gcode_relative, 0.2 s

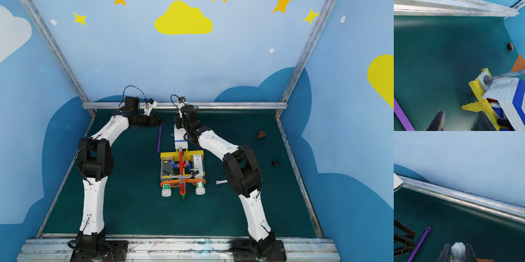R 564 12 186, 86 35 -36, 37 -93 -2, 14. L 571 116 114, 35 -76 -55, -45 -65 61, 35. Camera -99 -61 871, 63 -1 -78, -1 -100 0

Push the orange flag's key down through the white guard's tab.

T1 G91 G1 X-0.7 Y-0.6 Z-1.1 A-0.1 B0.4 C7.5 S0.0
T2 G91 G1 X0.0 Y0.0 Z0.0 A0.0 B0.0 C0.0 S33.6
